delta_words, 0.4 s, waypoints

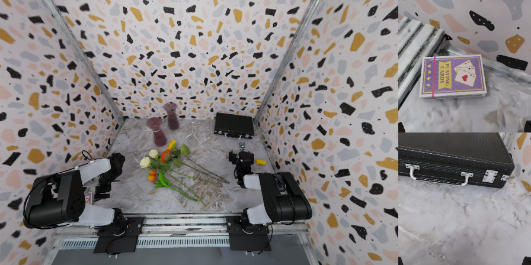R 280 698 429, 25 39 89, 96 -19 -18, 98. L -525 721 199, -75 60 -30, -41 -6 91, 98. Camera 793, 2 76 64, 100 -2 0

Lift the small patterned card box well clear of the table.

L left 4 up 2 near 13 tipnear 3 ccw 3 tipright 1
